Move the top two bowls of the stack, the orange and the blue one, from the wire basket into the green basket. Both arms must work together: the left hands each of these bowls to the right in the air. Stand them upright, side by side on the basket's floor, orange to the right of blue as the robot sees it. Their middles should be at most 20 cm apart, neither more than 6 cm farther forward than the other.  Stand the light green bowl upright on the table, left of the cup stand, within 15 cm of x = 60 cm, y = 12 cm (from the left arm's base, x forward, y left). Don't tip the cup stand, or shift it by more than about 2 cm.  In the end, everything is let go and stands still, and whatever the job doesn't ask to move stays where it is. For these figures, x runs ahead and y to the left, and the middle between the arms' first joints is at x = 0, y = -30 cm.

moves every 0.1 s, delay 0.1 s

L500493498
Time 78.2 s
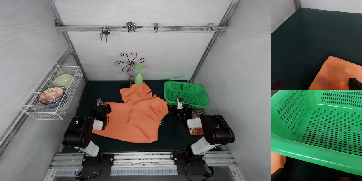C550 R593705383499550586600500502094 L432703377467542584594505534093

L500485495500498499500
L500463488500495498490
L500444483500493497490
L500426477498490497485
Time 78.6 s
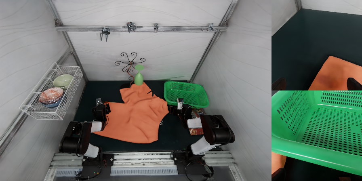C550 R593705383499550586600500502094 L433694374467541585593502536084

L498422471495487497489
L497428463490485497484
L495436457486484497489
L491440454484484497485
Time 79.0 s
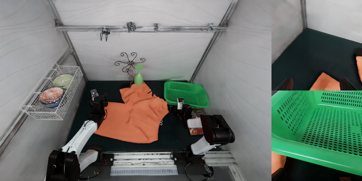C550 R593705383499550586600500502094 L436661370461538584590494544064

L488439452485484497490
L484436450486484498486
L482436450487484499490
L478439451487484499487
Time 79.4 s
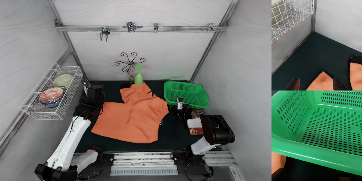C550 R593705383499550586600500502094 L434632359455544577583490554045

L475441450486485500491
L466450450487485500488
L458460450487486500492
L447480450486487500490
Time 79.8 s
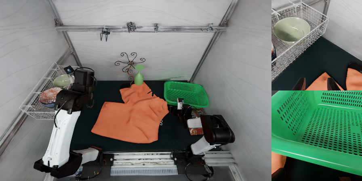C550 R593705383499550586600500502094 L424606347444548568572488568029

L445492455486490499494
L445505462487495498492
L447510471489499498495
L457510482492504497494
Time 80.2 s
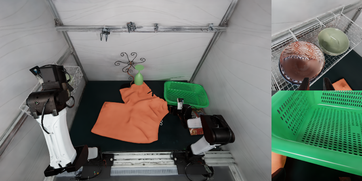C550 R593705383499550586600500502094 L403605332434556551557492582020

L468505492496508498500
L481499501499510499500
L488497507500510500500
L496495508501509501500
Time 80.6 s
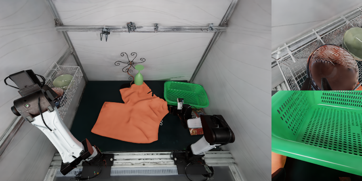C550 R593705383499550586600500502094 L392608327437561548556494582017

L501493506502507503500
L503492504502505503500
L502492503502503503500
L501493501502502503500
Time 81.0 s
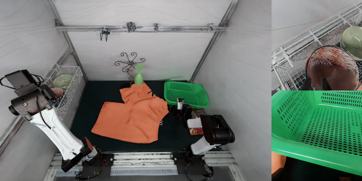C550 R593705383499550586600500502094 L392608329439562550560494580017

L501493501502502503500
L501493501502501503500
L501493500502501502500
L501494500502501502500
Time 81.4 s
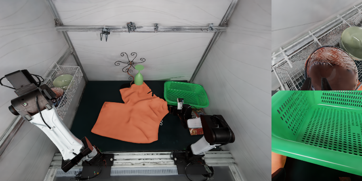C550 R593705383499550586600500502094 L392608329440561551560493579017

L501494500502501502500
L501494500502501502500
L501494500502501502500
L501494500502501502500
L501494500502501502500
L501493500502501502500
L500494500
L500494499
L500495499
L500495499
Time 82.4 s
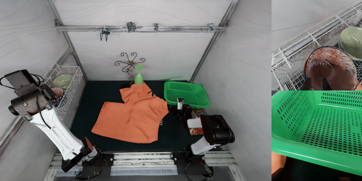C550 R593705383499550586600500502094 L392608329440561552561493579017

L500495499
L500495499
L501495499
L501495499
L501495499
L501495499
L497498498500499501500
L494501498499498500500
L487509498497496498500
L481517499495495495500
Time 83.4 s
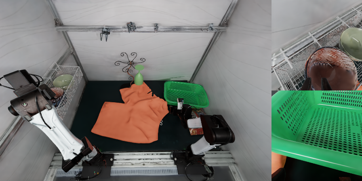C550 R593705383499550586600500502094 L391607328439561551560493580017

L481523501494495493500
L483528504493497492500
L490527505493499493500
L494523504494499494500
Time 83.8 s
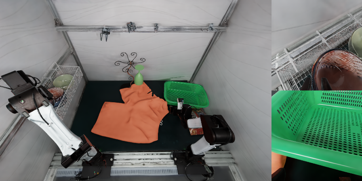C550 R593705383499550586600500502094 L386613328440567545556494583017

L496517503496500495500
L497514503497500496500
L497512503497500497500
L497510503497500497500
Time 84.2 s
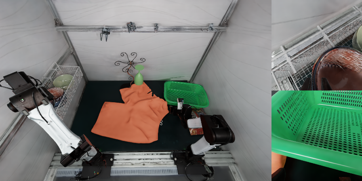C550 R593705383499550586600500502094 L386616329442569543555495583017

L497507502
L498507502
L498506502
L498505501
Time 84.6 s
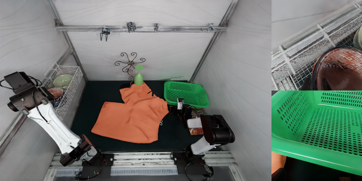C550 R593705383499550586600500502094 L385617329443570542555495583017

L498505501
L498505501
L499505501
L499505501
L499505501
L499504500
L499504500
L499504501
L499504501
L499504500
L500504500
L500503500
L500503500
L500503500
L500503500
L500503500
L500503500
L501503499
L501502499
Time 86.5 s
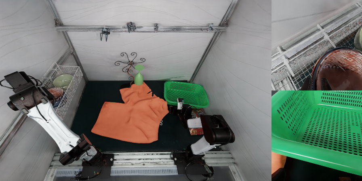C550 R593705383499550586600500502094 L385617329443571542555495583017

hold
hold
L502502501500500500492
L503503502500500500492
L502505502500500500495
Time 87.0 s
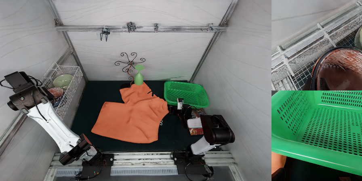C550 R593705383499550586600500502094 L385618329443571542555495583009

L502506501
L501504500
L502503500
L502503500501499501494
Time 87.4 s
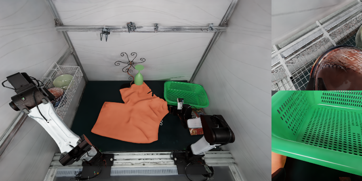C550 R593705383499550586600500502094 L385619330444571542556495583006

L501503500500499500494
L502503500500499499495
L502503500500500499495
L502503500500500499495
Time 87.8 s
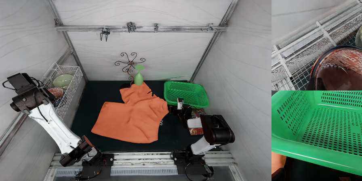C550 R593705383499550586600500502094 L385619330443571542556495583005

L502503500
L502502500
L502497499501499501495
L501491498502499502495
L501476497506499506495
L501461495510498510495
L503443494514498514495
L505433495517499517495
R500499495 L521442503514508515495
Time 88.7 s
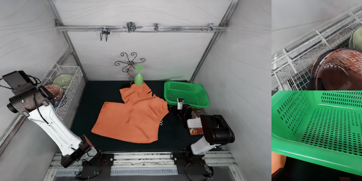C550 R593705383499550586600500502094 L387607328437560548556493582005

R499497491 L537458511510516512495
R498493478 L556478523503526507495
R497486468 L568488527499532505495
R492471468501497499490 L574496526498534504495
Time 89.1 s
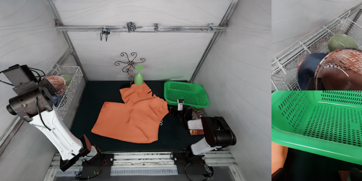C550 R593703377499550586600500502094 L402599335447554565575495566005

R486461473499493498490 L573504524497534504495
R479453482496488496481 L569518524496532503495
R475451488493485494486 L566525524497531504495
R466454490491480493483 L564528526500530504495
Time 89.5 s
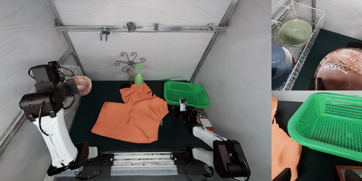C550 R588684373493545589600497509071 L429608343479563575596500528005

R459462486489476491489 L563525531504530503495
R451474479488471489487 L563523535506530502495
R445479476489467488493 L566522537507531500495
R440481474490464487491 L570522538507533499495
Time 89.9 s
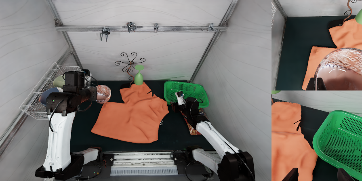C550 R574670371475551582593489535055 L449625350502571571600504493005

R437482474491462487494 L574523538507534497495
R436483474492461487492 L576524538507536496495
R437484473492461487495 L579527539505537495495
R438483472493461487492 L581529538504538495495
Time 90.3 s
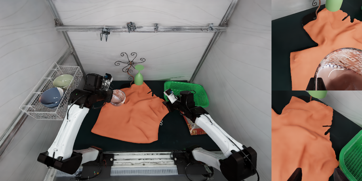C550 R553662366453560565571481568045 L470641359526575561591502459005

R438481472494461487494 L583528537504539494495
R440482472494461487492 L582528534503539494495
R443483471493462487495 L581528531503538494495
R452487472493466488494 L572521526503534493495
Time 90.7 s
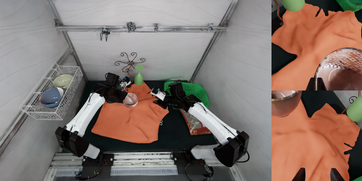C550 R531653361440568543538477590035 L493658370545580541571496429005

R461491472493470489500 L564509522505531492495
R476496474494477491500 L548495516507524491495
R485499477494483493500 L536488510507518491495
R494502481494489495500 L524484504506512492495
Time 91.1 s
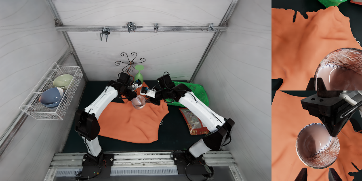C550 R519650357438574526512477597032 L507667376555579527551494414005

R498502485495493497500 L517483501505508493495
R499502488496495499500 L514484501504506494495
R499501490497496500500 L512485500503504494495
R498500491497497500500 L512486500503504494495
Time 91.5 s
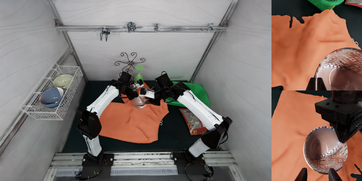C550 R520650356439576523509478597032 L508666377556578527549494413005

R498500491497497500500 L511487500503504494495
R498500491497497500500 L511487500503504495495
R498500492497497501500 L511487500503503495495
R498499492497498501500 L511487500502503495495
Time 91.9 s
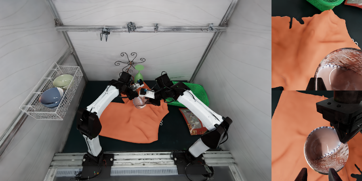C550 R520651355439576523509478597032 L508666377557578526548495413005

R497499492497498501500 L510487500502503494495
R498499492497498501500 L510487501502503495495
R498500492497498500500 L510487500502503495495
R498499492497497500500 L510487500502503495495
R498499492497497501500 L509488500502503495495
R497499492497498501500 L509488500502503495495
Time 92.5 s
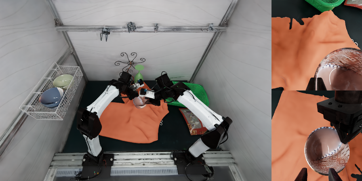C550 R520651355439576522508478597032 L509666377557578527548495412005

R497499492497498501500 L509488500502503495495
R497499493497498501500 L509488500502503495495
R497499493498498501500 L509488500502503495495
R497499493498498501500 L509489500502502495495
R497499493498498501500 L507492500501502496495
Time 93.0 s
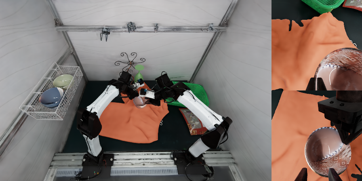C550 R520651355439576522508478597032 L510664377559576526547494412005

R497499493497498501500 L505496500
R497499493497498501500 L503497501
R498499493498498501500 L502498501
R498499494498498500500 L502498501
